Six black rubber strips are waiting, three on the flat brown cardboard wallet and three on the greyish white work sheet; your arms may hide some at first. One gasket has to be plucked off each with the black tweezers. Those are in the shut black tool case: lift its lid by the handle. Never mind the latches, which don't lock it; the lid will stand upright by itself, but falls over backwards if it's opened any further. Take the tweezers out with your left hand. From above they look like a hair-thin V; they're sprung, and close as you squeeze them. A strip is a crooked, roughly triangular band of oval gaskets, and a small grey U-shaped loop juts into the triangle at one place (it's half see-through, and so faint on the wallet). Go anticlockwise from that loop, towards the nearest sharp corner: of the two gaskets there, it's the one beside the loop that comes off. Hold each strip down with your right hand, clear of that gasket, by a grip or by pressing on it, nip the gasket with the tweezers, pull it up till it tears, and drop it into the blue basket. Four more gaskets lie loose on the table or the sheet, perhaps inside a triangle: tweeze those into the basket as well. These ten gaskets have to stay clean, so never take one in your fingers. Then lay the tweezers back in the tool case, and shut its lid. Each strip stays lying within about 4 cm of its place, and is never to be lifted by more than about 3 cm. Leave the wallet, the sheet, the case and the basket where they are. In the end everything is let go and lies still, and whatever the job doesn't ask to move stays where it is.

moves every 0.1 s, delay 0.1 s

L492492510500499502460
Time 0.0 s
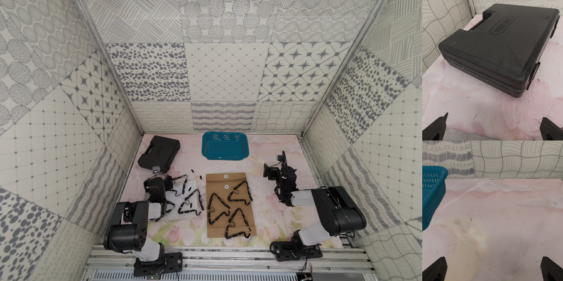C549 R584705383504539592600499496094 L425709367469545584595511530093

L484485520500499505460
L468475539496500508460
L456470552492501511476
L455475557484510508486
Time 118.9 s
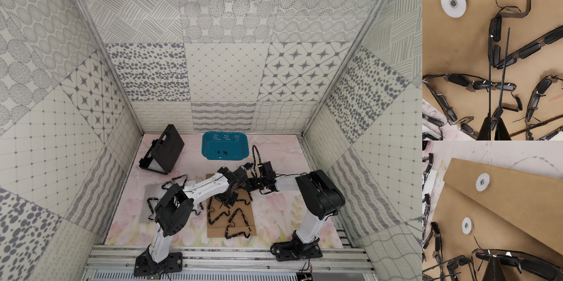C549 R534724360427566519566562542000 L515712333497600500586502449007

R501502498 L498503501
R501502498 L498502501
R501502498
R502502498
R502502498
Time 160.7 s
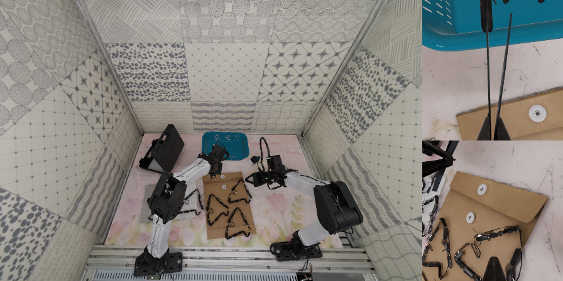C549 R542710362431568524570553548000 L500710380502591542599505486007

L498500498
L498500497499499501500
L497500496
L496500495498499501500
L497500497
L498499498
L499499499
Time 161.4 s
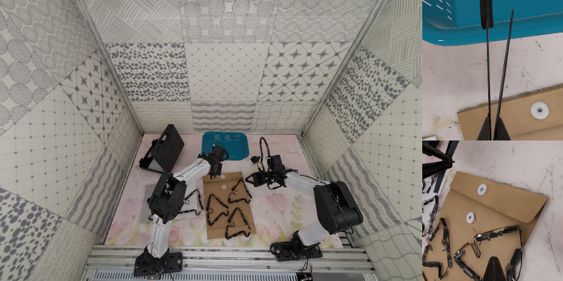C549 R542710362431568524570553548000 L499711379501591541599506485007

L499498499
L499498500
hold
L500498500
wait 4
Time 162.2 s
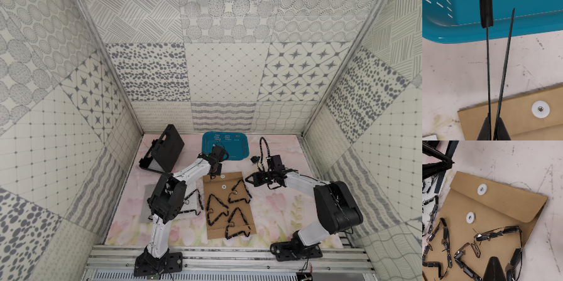C549 R542710362431568524570553548000 L499711379500592540599506486007

hold
hold
L500498500500500500493
L500498500500500500493
hold
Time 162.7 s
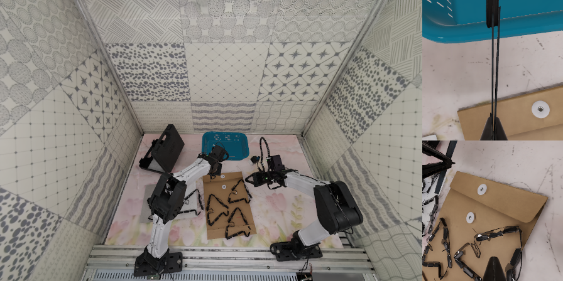C549 R542710362431568524570553548000 L499711379500592540599506486002

hold
hold
hold
hold
hold
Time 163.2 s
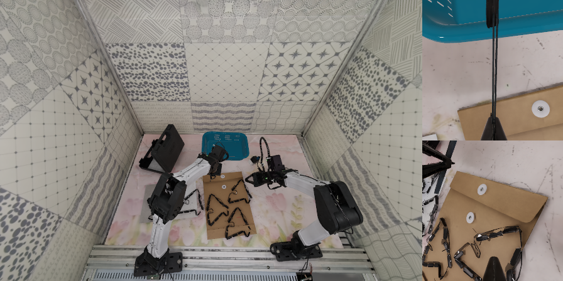C549 R542710362431568524570553548000 L499711379500592540599506486002

hold
L500501501
L500502501500500500500
L500504501
L501505500499501501500
L501505500
L501505500
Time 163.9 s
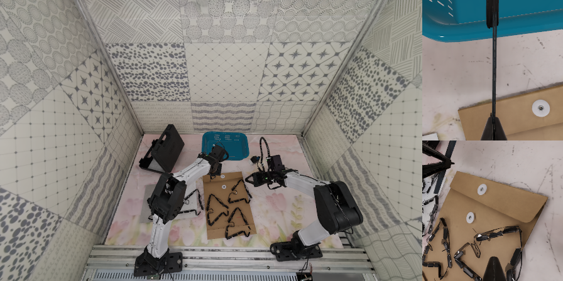C549 R542710362431568524570553548000 L499711379500592540599506486002

L500506500
L500506500
L500506500
L500506500
L500506500
L500506500
L500506500
L501506500
L501505500
L500505500
L500505501
L500505500
L501504500
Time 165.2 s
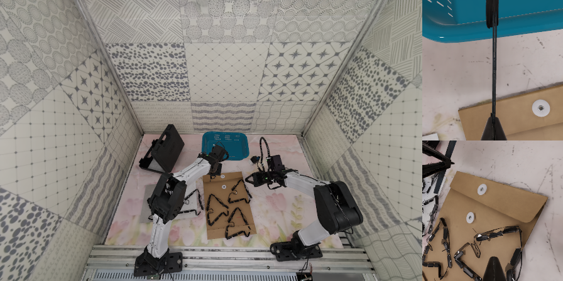C549 R542710362431568524570553548000 L499711379500592540599506485002

L500504499
L500503499
L499503499
L499503498
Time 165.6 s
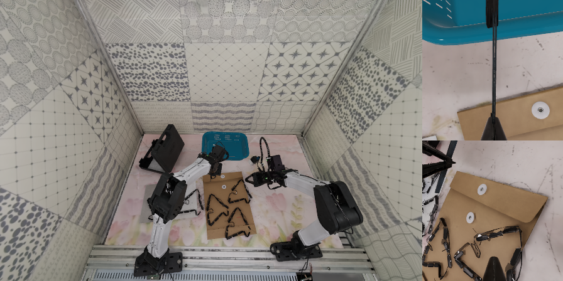C549 R542710362431568524570553548000 L499711379500592540599507485002

L499503498
L499502498
L499502498
L499502498
L499502498
L498503497
L498504496
L497506494497499501500
L496508493496500502500
L496509492496500502500
L495509491496500503500
L496509492496500503500
L495509492496499502500
L495509493496499502500
L495508493496499502500
L496508493496500502500
L496508493496500502500
L496508493496500502500
L496508493497500502500
L497507494497500502500
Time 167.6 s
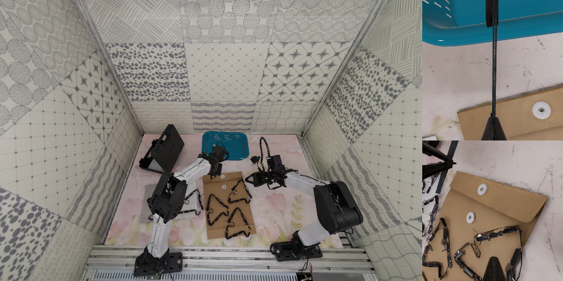C549 R542710362431568524570553548000 L499711379500592540599507485002

L497507494497500502500
L497507495497500501500
L497506496
L498505497
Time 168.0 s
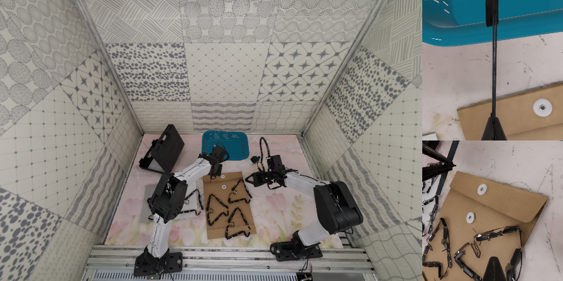C549 R542710362431568524570553548000 L499712378499592538599508485002

L498504498
L498502499
hold
L500498503
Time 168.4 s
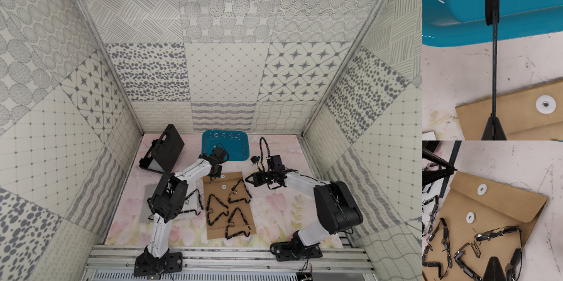C549 R542710362431568524570553548000 L499714376498593536598508484002

L500497504
L500497505
L501497505
L500497505
L500497505
L501496505503499499499
L501494506503499499499
L501493506503499499499
L502492506504499499499
L503491507505499498499
L503490508505499498499
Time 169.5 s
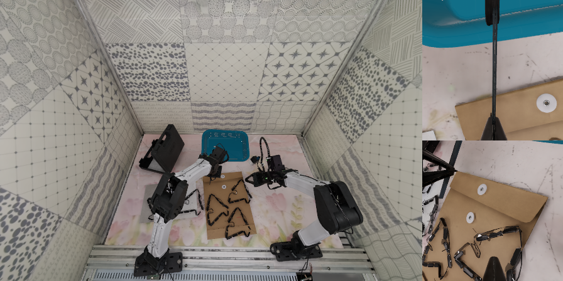C549 R542710362431568524570553548000 L499714376498593536598508484002

L504488509505499497499
L504487508505499497499
L505475509508499496499
L506463510511499494499
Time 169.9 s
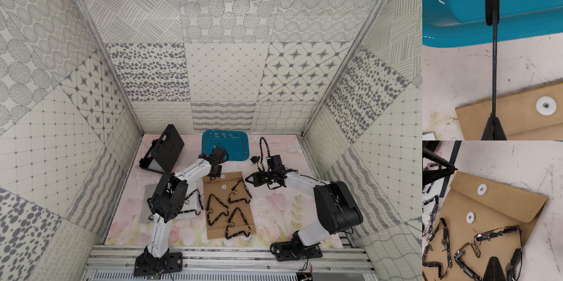C549 R542710362431568524570553548000 L499714377499593537599507485002

L505459510511499494499
L505456510511499493499
L506457510511499493499
L506457509511500494499
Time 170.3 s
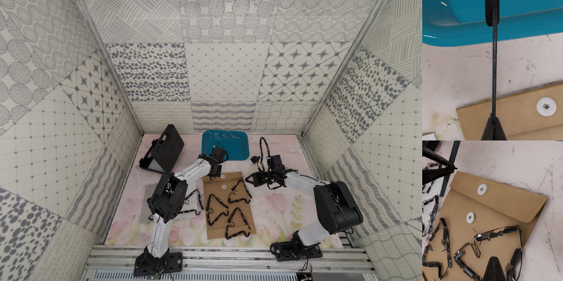C549 R542710362431568524570553548000 L498713378499593537599507485002

L508459508511500494500
L508461508510500494500
L508461508510500494500
L508461508510500494500
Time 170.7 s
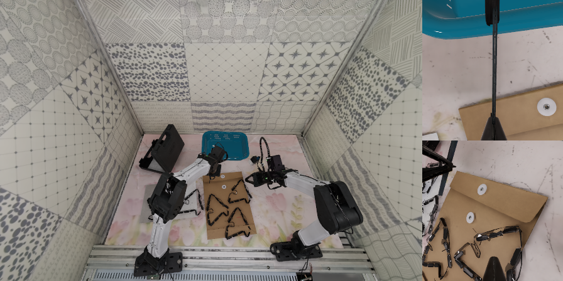C549 R542710362431568524570553548000 L498712378499593538599507486002

L508463508510500494500
L507469507508500495500
L505480507506500497500
L505491506504500498500
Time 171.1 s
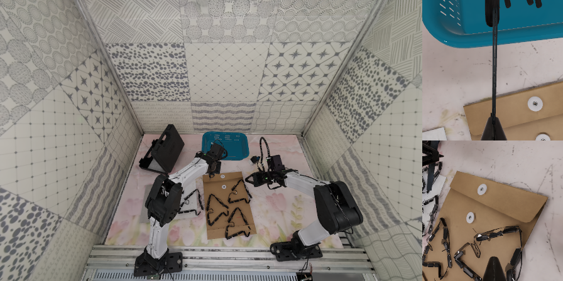C549 R542710362431568524570553548000 L498704379503590544599503486002

L504497505
L504498504
L503499503
L502499501
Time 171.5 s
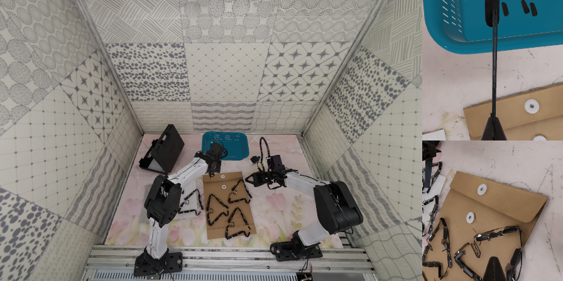C549 R542710362431568524570553548000 L499703380504589545599503487002

hold
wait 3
L503483499502502498500
L506465499505503496500
L507442501508506493500
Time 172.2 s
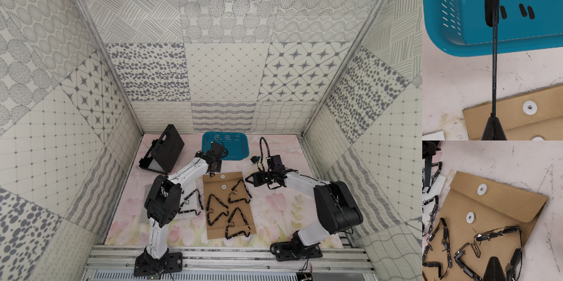C549 R542710362431568524570553548000 L500701380505588547599502486002

L506425502509509491500
L495418508511510492500
L484422512510510494500
L468439519509508499500
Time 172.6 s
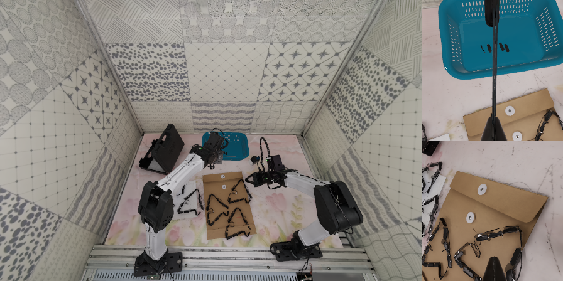C549 R542710362431568524570553548000 L501674384517578560598494480002

L458452524507506502500
L451464525506505506500
L448468526506504507500
L443476527506503509500
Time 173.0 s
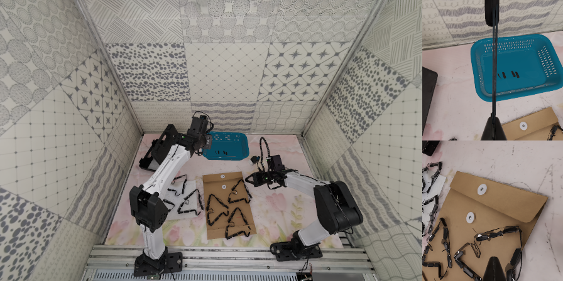C549 R542710362431568524570553548000 L485655394515570570598498481002

L440485528504502510500
L436495528502501512500
L434500528501501513500
L432508525498501513500
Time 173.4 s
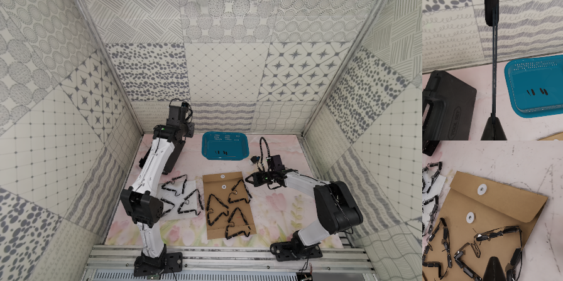C549 R542710362431568524570553548000 L463644403505563577599508487002

L430511523497500513500
L429518519495500513500
L428525516493500513500
L429535513490500512500
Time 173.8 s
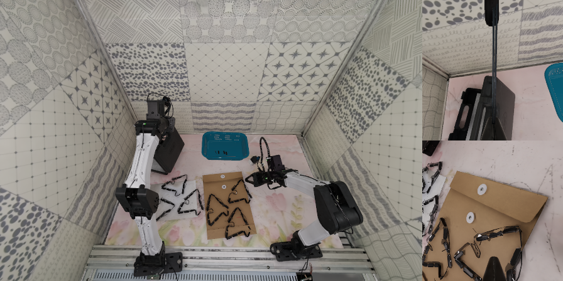C549 R542710362431568524570553548000 L438643410491562578598521494001

L429541511488500511500
L434552506485501508500
L437559503482502506500
L447570497479504503500
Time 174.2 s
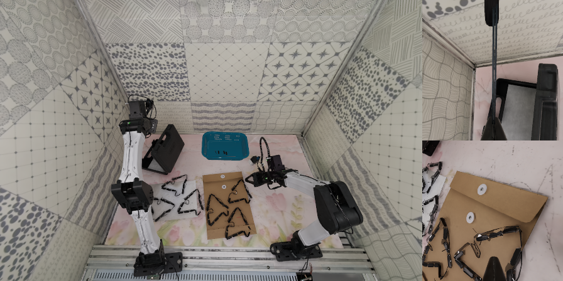C549 R542710362431568524570553548000 L413653412479568570595531498001

L454578494477505501500
L471589487473507496500
L484595484471508493500
L502597480470510489500
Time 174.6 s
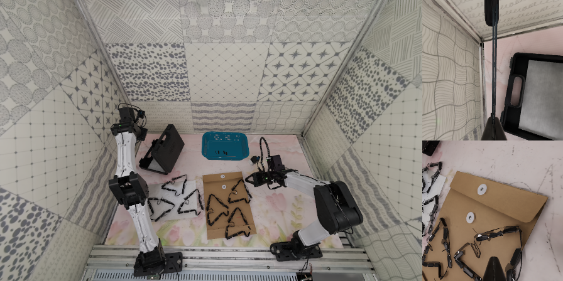C549 R542710362431568524570553548000 L399674410478582554595531491001

L515596476470510486500
L527591473471510484500
L533591470470509483500
L528585473473507485500
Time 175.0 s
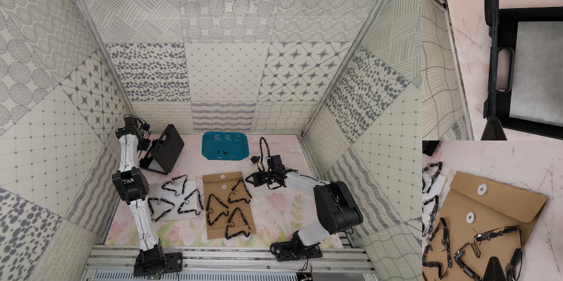C549 R542710362431568524570553548000 L402697406489594533596518480001

L522578478477505488500
L517561482483504490500
L513547484487503492500
L511537486489503492500
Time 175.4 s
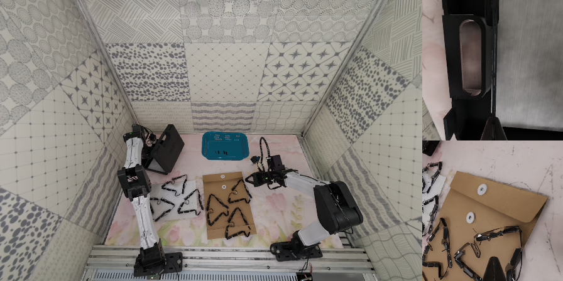C549 R542710362431568524570553548000 L405713403495598518596509476001

L510533487490502493500
L510531488491502493500
L509525488492502493500
L509520489493502494500
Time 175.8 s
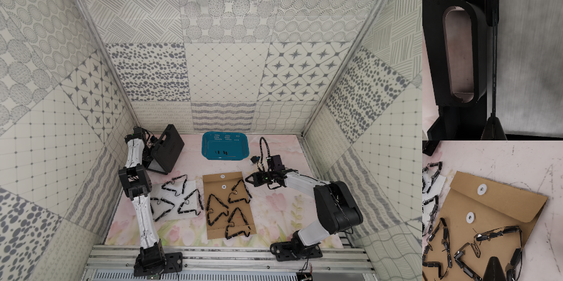C549 R542710362431568524570553548000 L405716402496599516597508475001

L509520489493502494500
L509520489493502494500
L509520489493502494500
L508518490494502495500
L506513492496502496500
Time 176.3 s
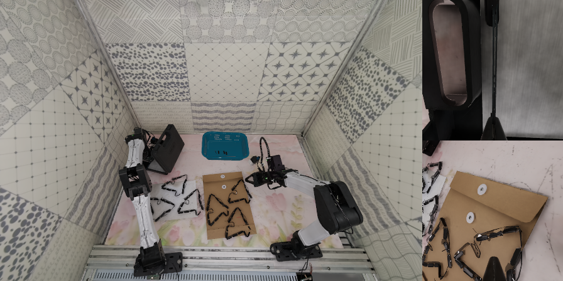C549 R542710362431568524570553548000 L407718401498599513596505474002

L504510494497501497500
L504510494497501497500
L504509494497500497500
L504509495497500497500
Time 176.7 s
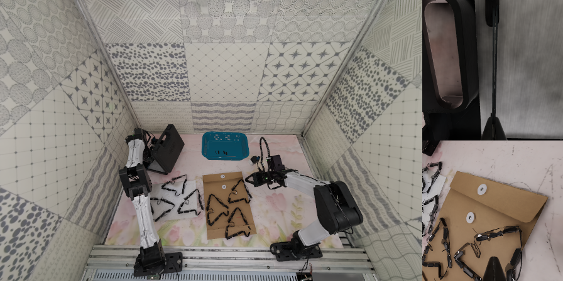C549 R542710362431568524570553548000 L407719401499599513596505473002

L504509495497500497500
L503509495497500497500
L503509495497499497500
L504509496497499497500
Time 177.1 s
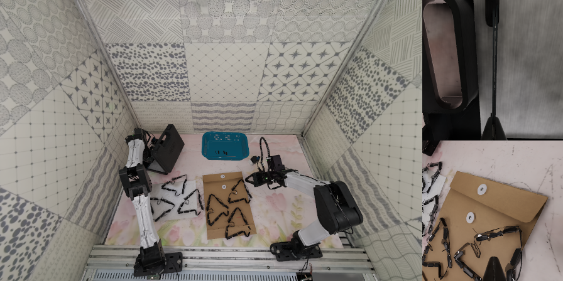C549 R542710362431568524570553548000 L407719401499599513596505472002

L504509496497500498500
L504509496497500498500
L503509495497499498500
L503509495497499498500
L503509496497499498500
L503509496497499498500
L503508496497499498500
L503508496497499498500
L503509495497499499508
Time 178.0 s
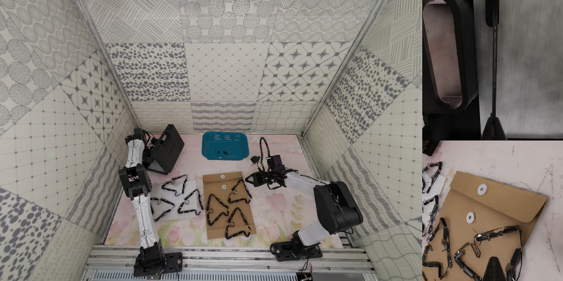C549 R542710362431568524570553548000 L407719401500599513596504472002

L503510495497500499500
L503511495497500499500
L501506497
L500504498
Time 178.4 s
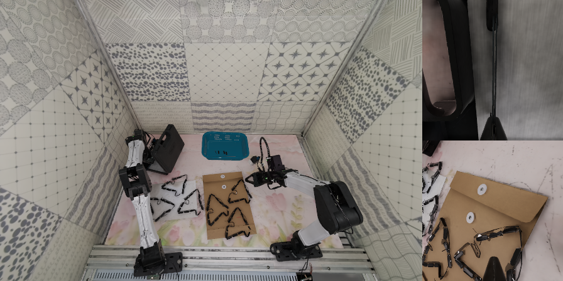C549 R542710362431568524570553548000 L407720400502599512596502472002

L500504498
L500504498
L500504498
L500504498
L500504498
L500504498
L500504498
L500504498
L500504498
L500504498
L500504498
L500504498
L501505497497499501500
L501506496497499500500
L501507495497499500500
L501508494496499500500
L501509494496499500500
L502510493495499500500
L502510493495500500500
L502510493495499500500
L502510493495499500500
L501510493495499500500
L502510493495499500500
L502510493495500500500
L501510493495500500500
L502510493495499500500
L502510493495499500500
L502510493495499500500
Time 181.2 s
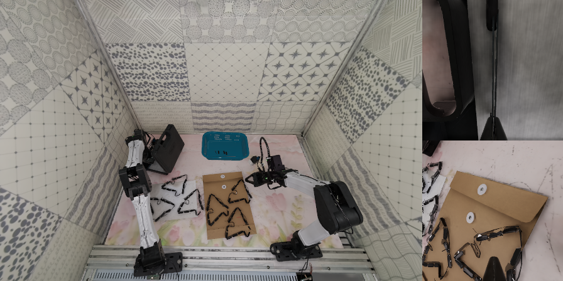C549 R542710362431568524570553548000 L407720400502599512596501472002

L502510493495500500500
L501510493495500500500
L502510493495500500500
L502511493495500500500
L502513493495500500500
L502514492495500500500
L502516492494500500500
L502516492494500500500
L502516492494500500500
L502516492494500500500
L502516492494500500500
L502516492494500500500
L502516492494500500500
L502516492494500500500
L502516492494500500500
L502516492494500500500
L502516492494500500500
L502516492494500500500
L502515492494500500500
L502515492494500500500
L502516492494500500500
L502515492494500500500
L502515492494500500500
L502515492494500500500
L502515492494500500500
L502515492494500500500
L502516492494500500500
L502516492494500500500
L502516491494500500500
L502516491494500500500
L502516491494500500500
L502516491494500500500
L502516491494500500500
L502516491494500500500
L502516491494500500500
L502516491494500500500
L502516491494500500500
L502516491494500500500
L502516491494500500500
L502516491494500500500
L502516491494500500500
L502516491494500500500
L502516491494500500500
L502516491494500500500
L502516491494500500500
L502516491494500500500
L502516491494500500500
L502516491494500500500
L502516491494500500500
L502516491494500500500
L502516491494500500500
L502516491494500500500
L502516491494500500500
L502516491495500500500
L502517492495500501500
L502517494496500501500
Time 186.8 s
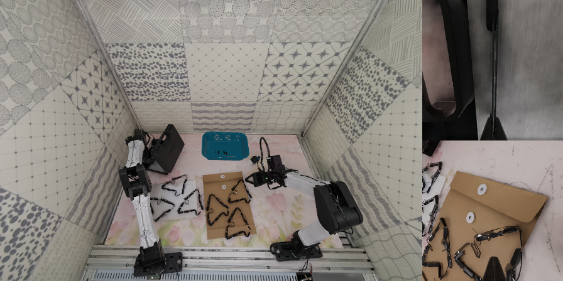C549 R542710362431568524570553548000 L407721400502599513596501473002

L501517495496500501500
L501517496496500501500
L501518496496500501500
L500518497497500501500
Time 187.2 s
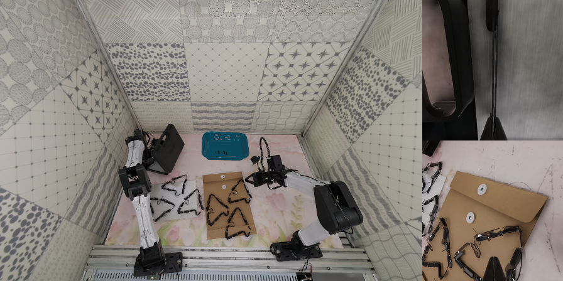C549 R542710362431568524570553548000 L407721400502599513596501473002

L500518498497500501500
L500518498497500501500
L500518498497500501500
L500518498497500501500
L500518498497500501500
L500518497497500501500
L500518497496500501500
L500518497496500501500
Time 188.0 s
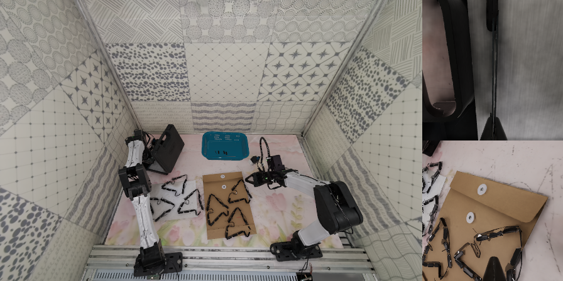C549 R542710362431568524570553548000 L407721400502599513596501473002

L500518498497500501500
L500518498497500501500
L500518498497500501500
L500518498496500501500
L500518497496500501500
L500518498497500501500
L500518498497500501500
L500518498497500501500
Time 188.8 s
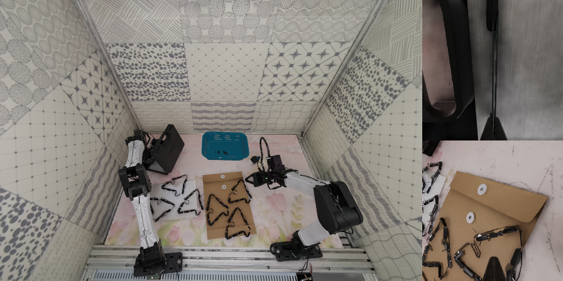C549 R542710362431568524570553548000 L407721400502599513596501473002

L500518497496500501500
L500518497496500501500
L500518499497500501500
L500518501497500501500
L500518502497500501500
L500518504497500501500
L500518504497500501500
L500518505497500501500
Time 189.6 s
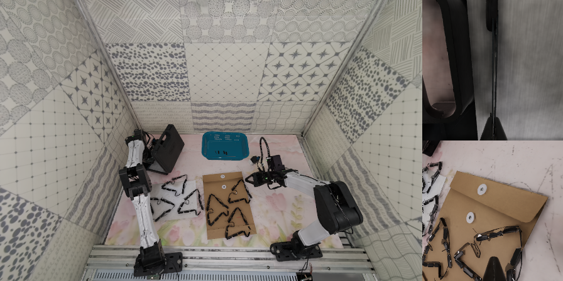C549 R542710362431568524570553548000 L407721400503599511596500473002

L500518505
L500518505
L500518505
L500518505
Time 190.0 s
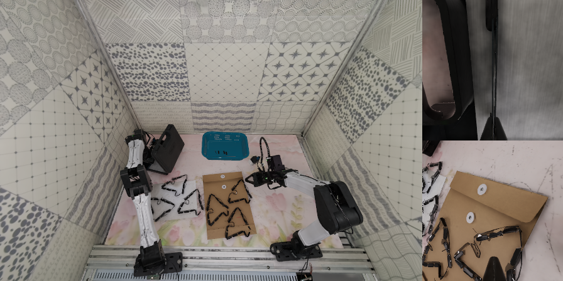C549 R542710362431568524570553548000 L407721401504599510596499473002

L500518505
L500518505
L500518505
L500518505
L500518505
L500518505
L500518505
L500518505
L500518505
L500518505
L500518505
L500518505
L500518505
L500518505
L500518505
L500521505
L500524505
L500527504
L500531504
L500532504
L500532504
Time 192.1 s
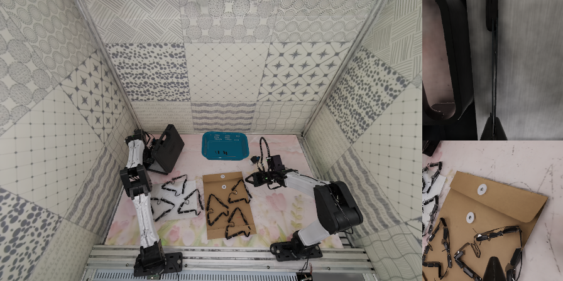C549 R542710362431568524570553548000 L407721401503599511596500473002

L500528503
L499524501
L499520501
L499516501
